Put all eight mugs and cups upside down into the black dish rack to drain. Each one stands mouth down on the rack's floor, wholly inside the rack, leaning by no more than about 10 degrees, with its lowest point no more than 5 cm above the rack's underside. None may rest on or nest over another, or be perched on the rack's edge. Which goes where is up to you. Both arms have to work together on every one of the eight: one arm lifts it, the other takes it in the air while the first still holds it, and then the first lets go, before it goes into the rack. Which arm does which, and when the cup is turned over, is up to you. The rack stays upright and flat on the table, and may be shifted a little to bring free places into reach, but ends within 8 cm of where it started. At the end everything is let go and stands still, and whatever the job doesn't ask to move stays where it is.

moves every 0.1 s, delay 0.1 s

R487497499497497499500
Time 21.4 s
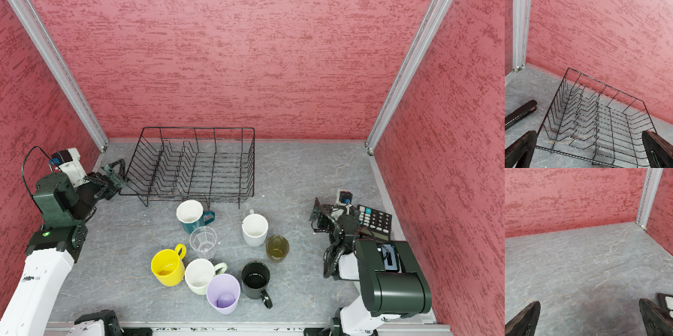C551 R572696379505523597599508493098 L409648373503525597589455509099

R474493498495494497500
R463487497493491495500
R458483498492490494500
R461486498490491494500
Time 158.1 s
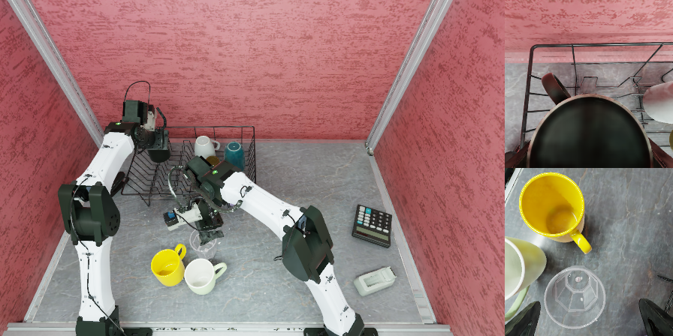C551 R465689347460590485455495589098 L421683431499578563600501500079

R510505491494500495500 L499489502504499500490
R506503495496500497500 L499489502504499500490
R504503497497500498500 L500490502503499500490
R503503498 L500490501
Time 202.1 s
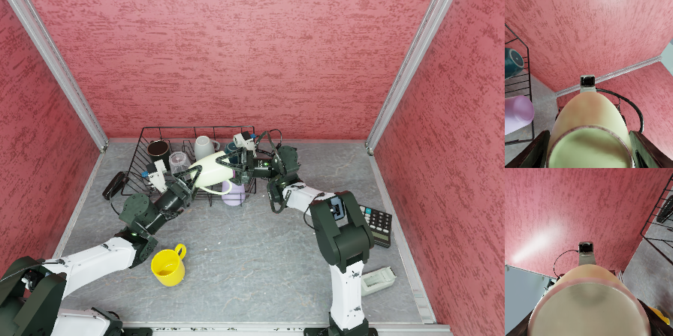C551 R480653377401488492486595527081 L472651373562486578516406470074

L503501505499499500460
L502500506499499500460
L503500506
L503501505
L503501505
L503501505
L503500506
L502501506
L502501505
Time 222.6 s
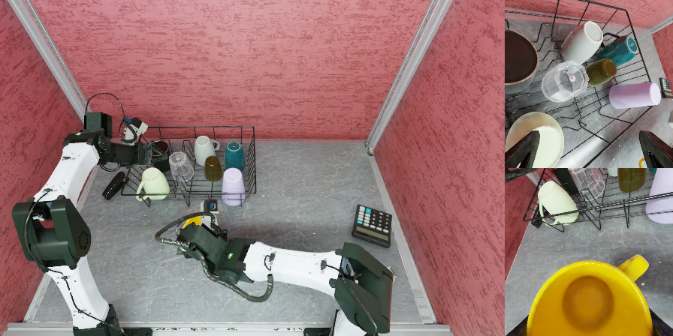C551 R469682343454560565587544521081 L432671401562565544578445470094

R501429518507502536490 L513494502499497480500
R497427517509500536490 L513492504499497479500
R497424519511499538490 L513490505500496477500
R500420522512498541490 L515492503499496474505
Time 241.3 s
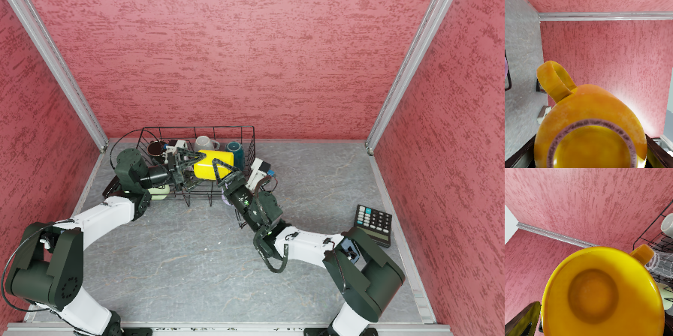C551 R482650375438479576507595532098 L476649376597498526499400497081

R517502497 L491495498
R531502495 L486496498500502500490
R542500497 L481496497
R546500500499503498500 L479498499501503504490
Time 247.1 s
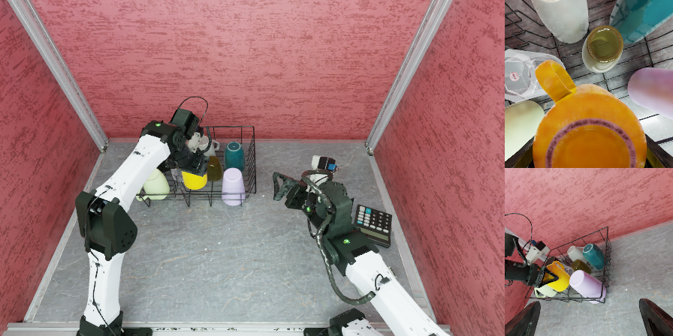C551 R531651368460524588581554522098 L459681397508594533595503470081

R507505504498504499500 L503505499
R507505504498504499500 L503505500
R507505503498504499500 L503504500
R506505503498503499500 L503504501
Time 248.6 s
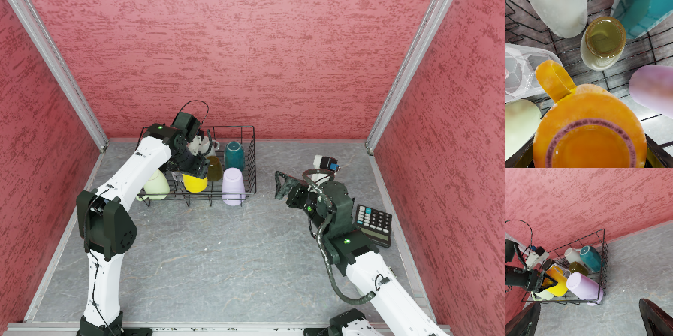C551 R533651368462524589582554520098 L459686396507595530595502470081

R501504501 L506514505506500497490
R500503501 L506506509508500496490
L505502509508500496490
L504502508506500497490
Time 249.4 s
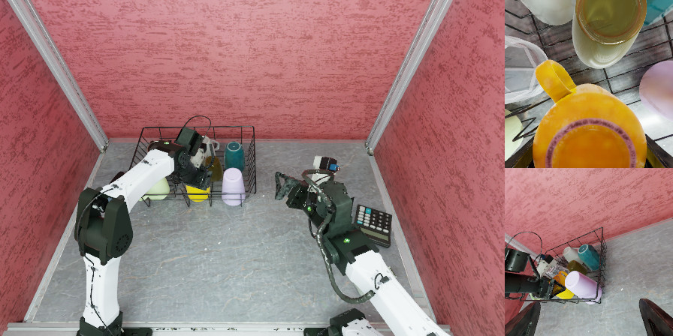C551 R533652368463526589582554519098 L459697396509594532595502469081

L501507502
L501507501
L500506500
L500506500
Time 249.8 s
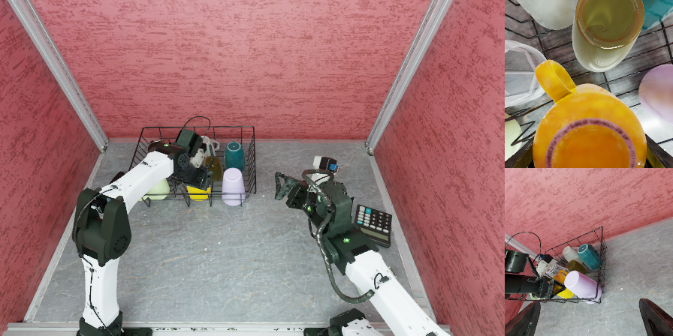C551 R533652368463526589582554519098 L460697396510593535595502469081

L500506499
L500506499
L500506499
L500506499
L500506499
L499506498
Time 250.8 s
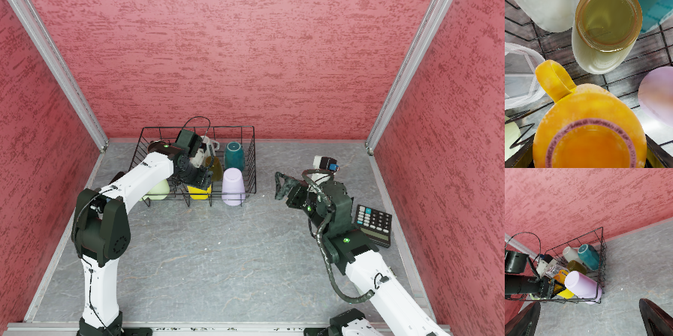C551 R533652369463526589582553519098 L460697397511593536595501469081

L499506498
L499506498
L499505498
L499505498
L499505498
L499505498
L499505498
L499505498
L499505498
L499505498
L499505498
L499505498
L499505498
L499504498498500501517
L499505498498500501517
L499505498498500501515
L499504498
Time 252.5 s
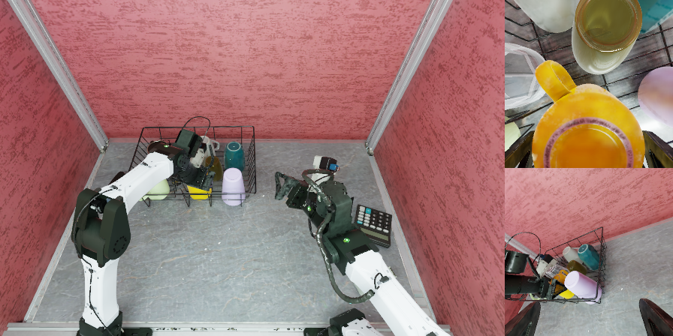C551 R533652369463526589582553519098 L460698397511593536595501469096

L499504498
L499504498
L499493499
L499481499
L499461499501500500500
L499446501504501498500
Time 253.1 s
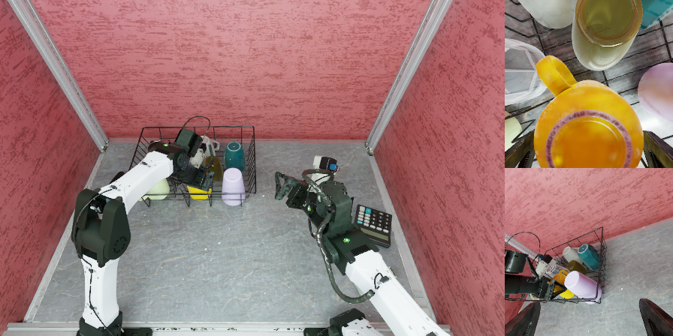C551 R533652369463526589582553519098 L460695396510593535595501469096

L490443493508501497500
L481440486511502496500
L467440475514503495500
L456440474518503493500
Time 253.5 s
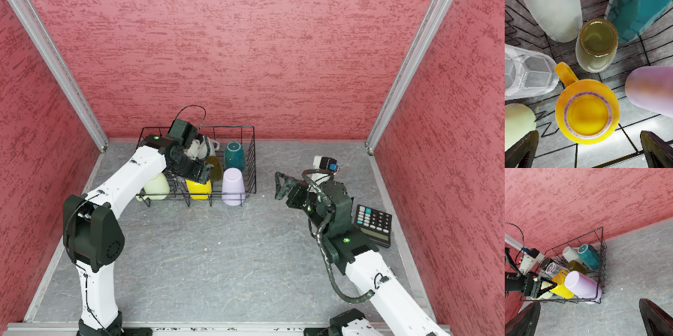C551 R533652369463526589582553519098 L458683394513591540595500468096

L455448478519503493500
L462455484519504494500
L471461489518505495500
L483472495514505496500
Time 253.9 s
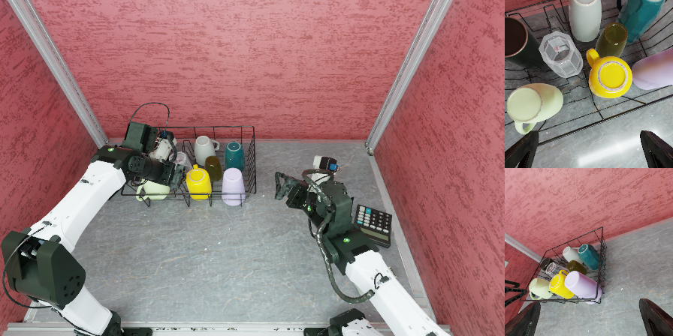C551 R533652369463526589582553519098 L443670384518583552595499469096

L482472493514505496500
L478469491515505495500
L471466485517505495500
L479466490516504496500
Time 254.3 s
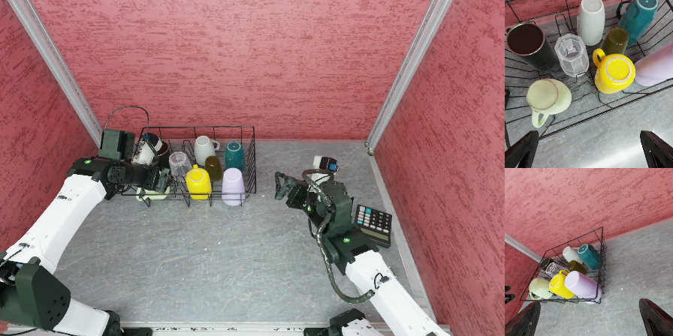C551 R533652369463526589582553519098 L435666379522578559594498467096

L482465490517506496500
L481466489517507496500
L473467484518506495500
L480470488515505497500
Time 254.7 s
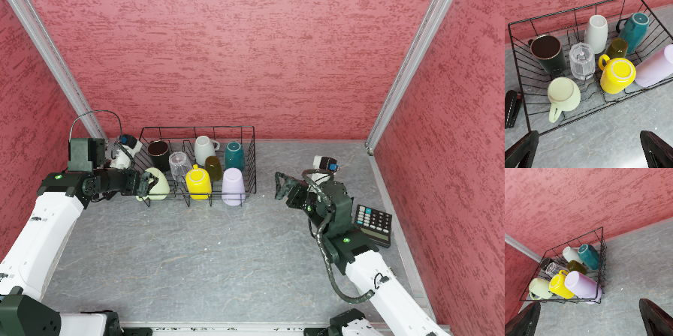C551 R533652369463526589582553519098 L426660374526569567594497466096

L485467488516507497500
L487469490516507497500
L483472488515507496500
L484472488515506497500
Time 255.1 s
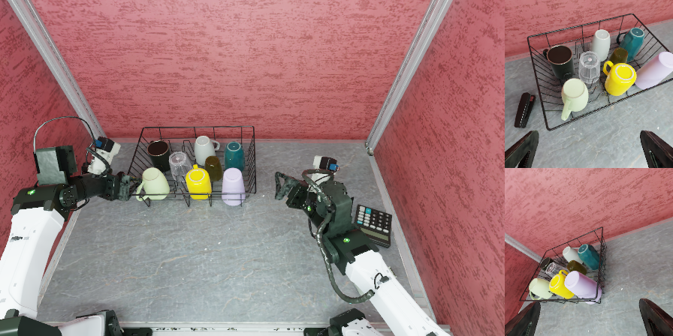C551 R533652369463526589582553519098 L418654370530561574594497465096

L493474492513507498500
L497478493512507499500
L498480494511506500500
L496481494510504500500
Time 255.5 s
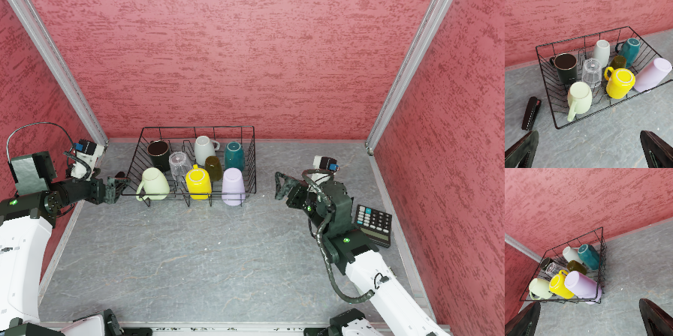C551 R533652369463526589582553519098 L414650367533553578593496463096

L496480494510504500500
L496480495510504500500
L496482495509504500500
L496482495509504501500
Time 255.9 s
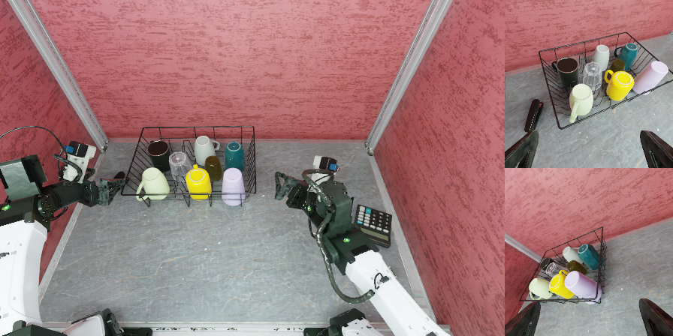C551 R533652369463526589582553519098 L412648365535549580592496462096

L497483495508503501500
L500485496507503501500
L502486497506503502500
L502488498506503502500
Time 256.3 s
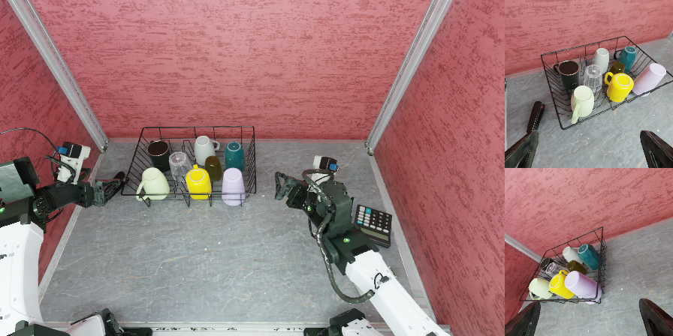C551 R533652369463526589582553519098 L410647364536547581592496461096

L501488499505502502500
L501489499505502502500
L501489499505502502500
L501488499505502502500
L501488499505502502500
L501488499505502502500
L501489499505501501500
L501488499505501501500
L500489499505501501500
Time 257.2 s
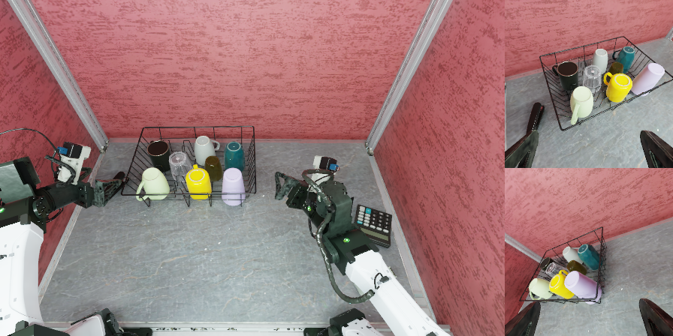C551 R533652369463526589582553519098 L411647364537546581592497460096

L500490499504501501500
L500491499504501501500
L500492499504501501500
L500492499504501501500
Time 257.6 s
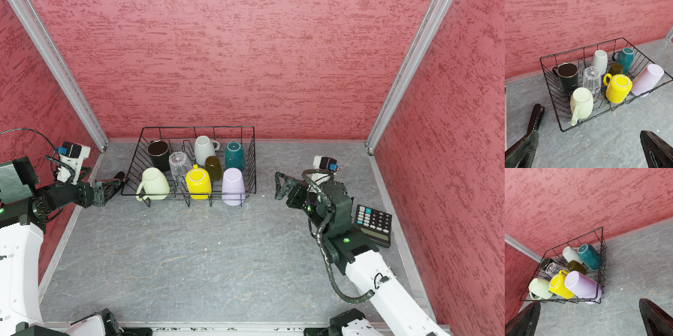C551 R533652369463526589582553519098 L411646364537546581591497460096

L500492499503501501500
L500492499503501501500
L500492499503501502500
L500492499503500501500
L500492499503500501500
L500492499503500501500
L500492499503500501500
L500492499503500501500
L499492499503500501500
L499493500503500501500
L499494500
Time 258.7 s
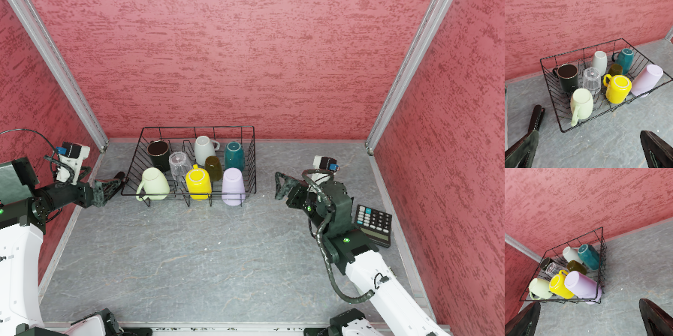C551 R533652369463526589582553519098 L411645364537545581591498459096

L499495501
L500496501
L500495500
L511500505500500502500
L522504509498500502500
L532509513496498503500
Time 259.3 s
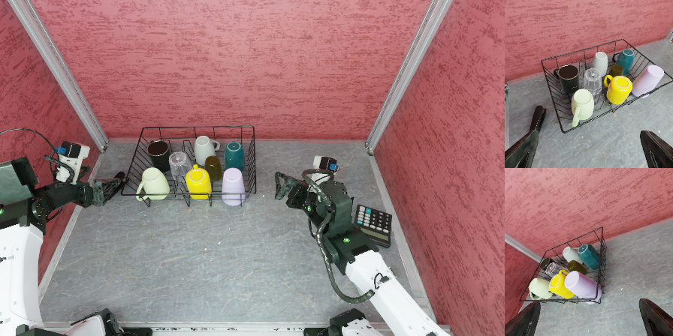C551 R533652369463526589582553519098 L412645365537545581591499459096

L534513516494496503500
L530514517493493504500
L527514520493491504500
L525517523493490504500
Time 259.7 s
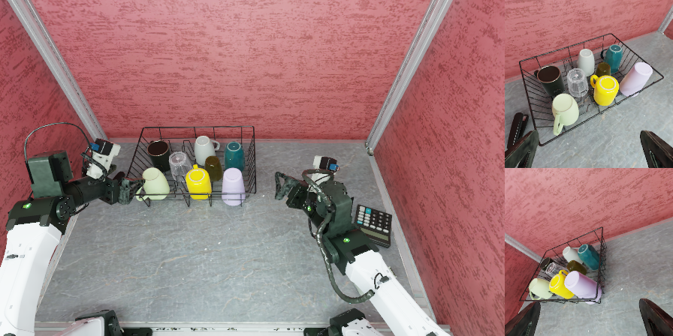C551 R533652369463526589582553519098 L427649367540550577589499455096

L526516524493490504500
L514508520496490503500
L516503521498491503500
L521501522498491503500
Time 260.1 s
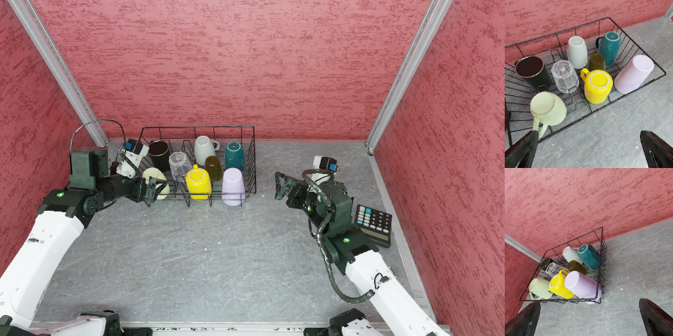C551 R533652369463526589582553519098 L438656371536560572590498457096

L530503524497492504500
L522502519498494503500
L519504520498492503500
L522504520497492503500
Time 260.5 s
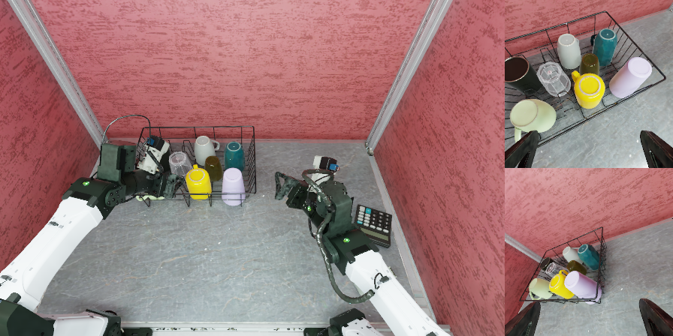C551 R533652369463526589582553519098 L448659375533564569591498458096

L531506523496492503500
L525507517497494503500
L522510515496493504500
L523510516495493504500
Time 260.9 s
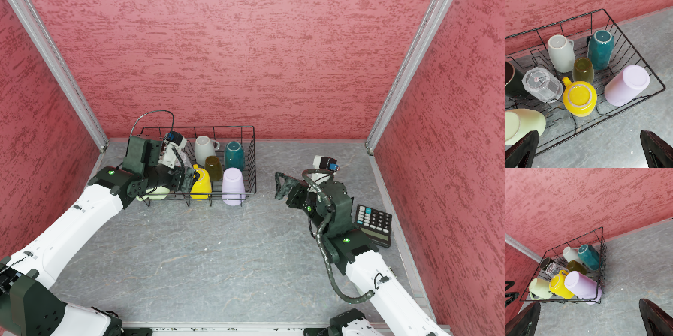C551 R533652369463526589582553519098 L457661380530567567592499460096

L531510520494493504500
L524510514495495503500
L522514512494494504500
L523514513494494505500
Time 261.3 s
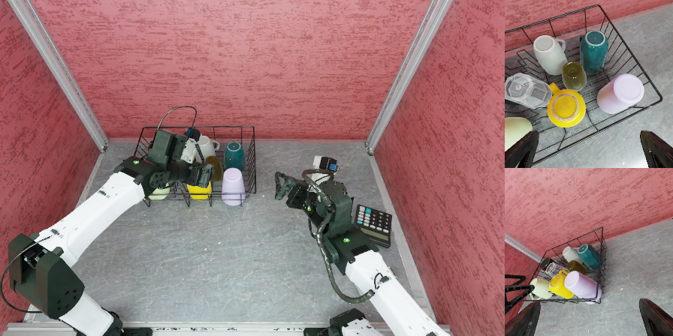C551 R533652369463526589582553519098 L467664385528571565593499462096

L531514518494494505500
L525514512495495505500
L522517510493495505500
L519516510493494505500
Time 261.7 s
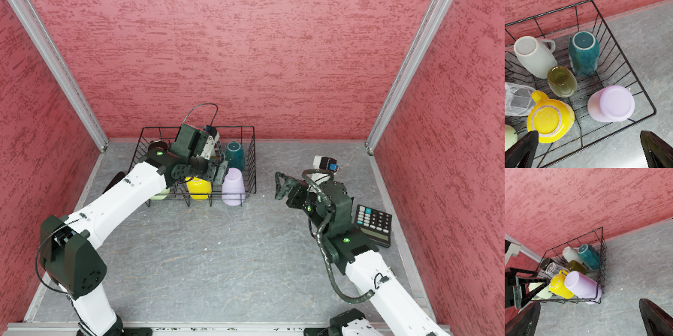C551 R533652369463526589582553519098 L477667389525575561593499464096

L522513513494494505500
L521516508494495505500
L512516503495496506500
L508515503495496506500
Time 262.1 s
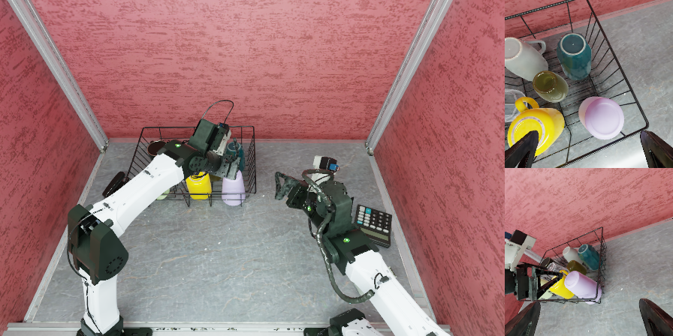C551 R533652369463526589582553519098 L485669393523578558594498466096

L506512504496496505500
L507511505497496505500
L507513503497497505500
L507513502497497505500
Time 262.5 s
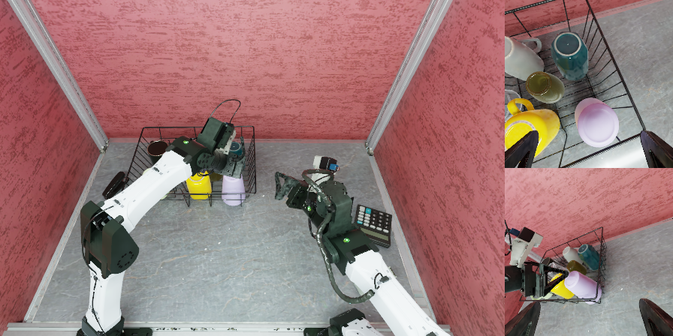C551 R533652369463526589582553519098 L488670395521580557594498467096

L506513503497497505500
L506513503497497505500
L504512502497497505500
L502512501498497505500
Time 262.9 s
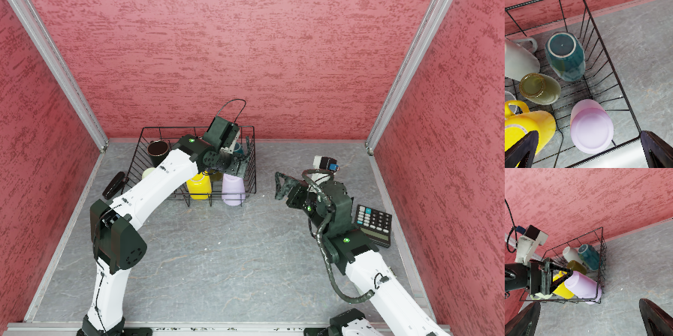C551 R533652369463526589582553519098 L491671396521581555595498467096

L500511500498497505500
L499510500499497504500
L499510501499498504500
L499510501499498504500
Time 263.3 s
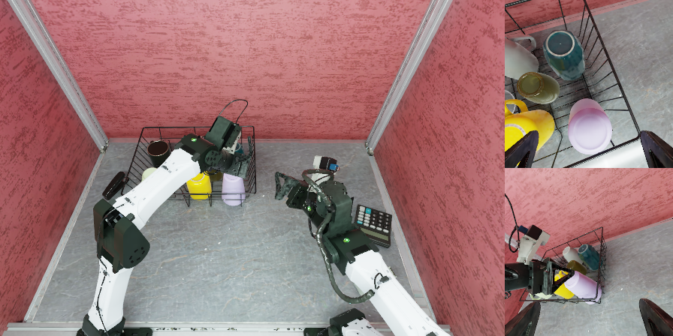C551 R533652369463526589582553519098 L491672395520581555595498468096

L499510501499498504500
L499510501499498504500
L499510501499498504500
L499510501499498504500
L499509501499498504500
L500506500500499503500
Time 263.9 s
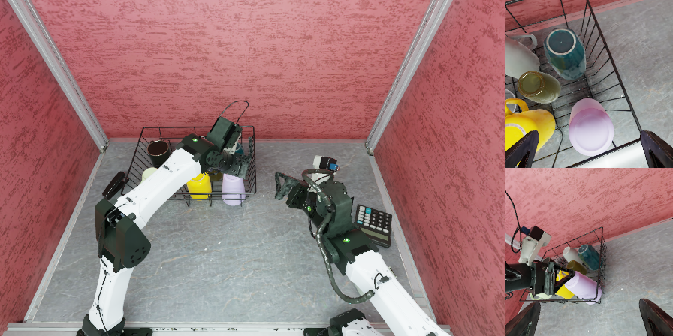C551 R533652369463526589582553519098 L491673396518582554595500469096

hold
L499498500
L499498501
hold
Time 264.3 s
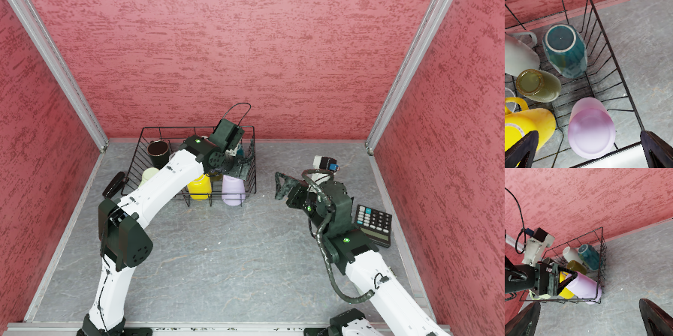C551 R533652369463526589582553519098 L491674396516583554595502469096

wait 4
L501504500
L501509499
L502518499
L502524498
L503522499
L503516501503500497500
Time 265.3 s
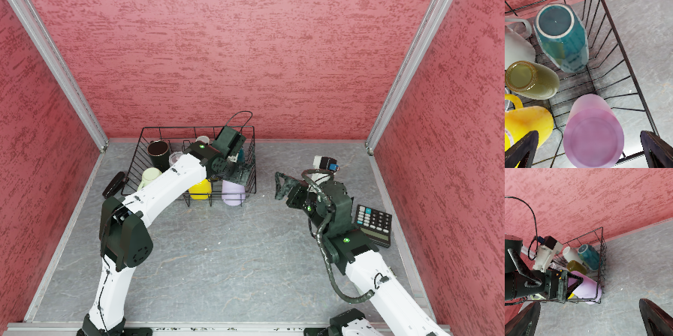C551 R533652369463526589582553519098 L491683395513585551595504469096

L503509503505500496500
L503503504505499495500
L503497503506500495500
L503492503506500495500
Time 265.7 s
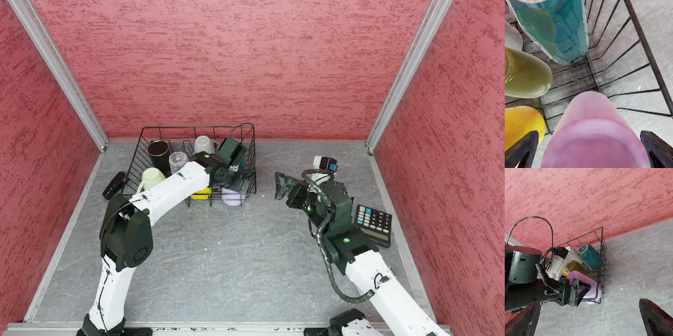C551 R533652369463526589582553519098 L491693395512586550595504469096

L502488502505500496500
L502483501505500496500
L502481501505500496500
L501482500504500496500
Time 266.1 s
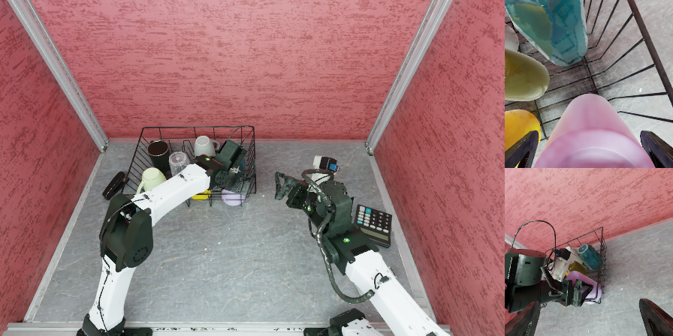C551 R533652369463526589582553519098 L491695395513585551595504469096

L500483499504500497500
L500483499503500497500
L500483499503500497460
L500483498503500497460
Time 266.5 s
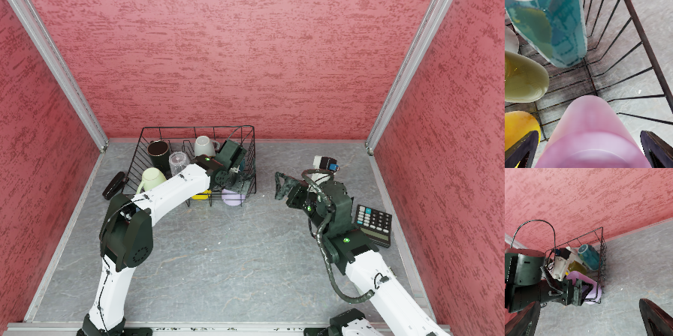C551 R533652369463526589582553519098 L491695396514584552595503469086

L500483499503500497460
L500483498503500497460
L500483498503500497460
L500483499503500497460
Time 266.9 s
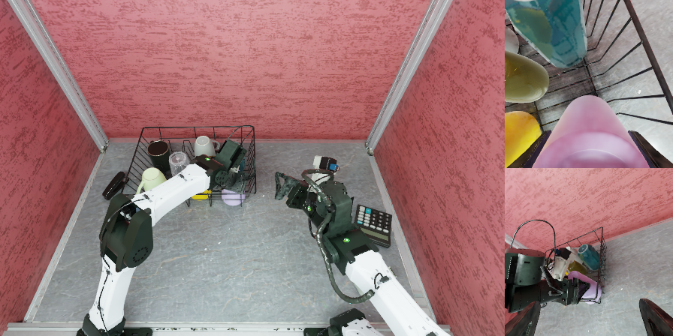C551 R533652369463526589582553519098 L491695396514584552595503469071

L500480499503500497490
L500477499503500497490
L500473501503500497490
L500470503503500497490
L501470509504500497490
L500477513503500497490
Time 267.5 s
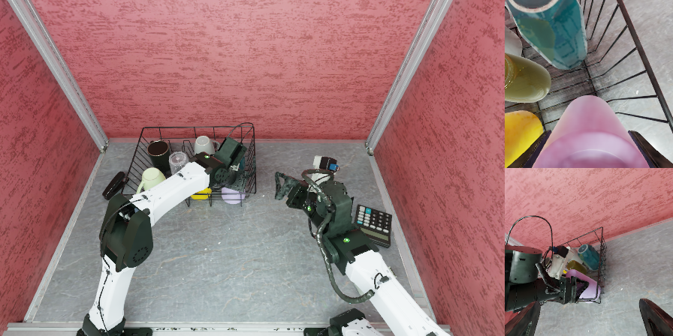C551 R533652369463526589582553519098 L492691396514584553595503469071

L499487510
L499499510
L496508509
L496508510
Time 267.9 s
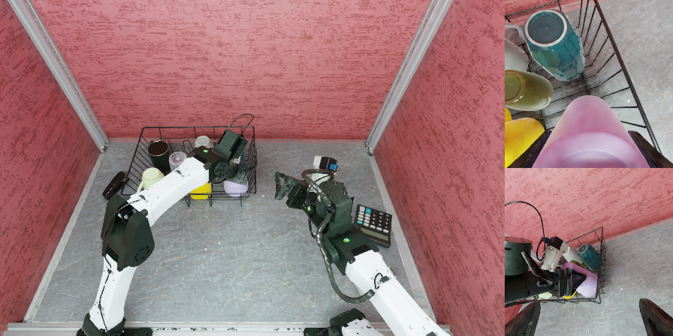C551 R533652369463526589582553519098 L493686399516582555595502470071

L496506508
L497504507
L499502506
L499504505
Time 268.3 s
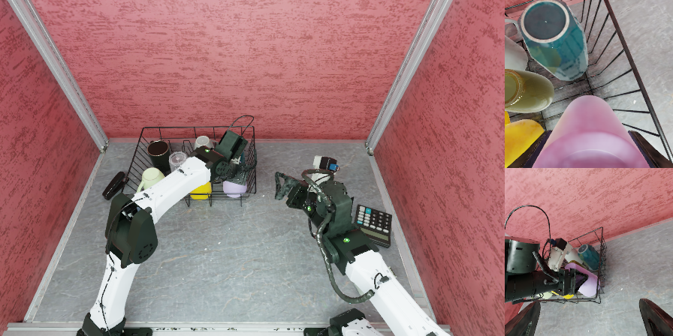C551 R533652369463526589582553519098 L492688400514583554595503470071

L499506505
L499506505
L499506505
L499505504
L499504504
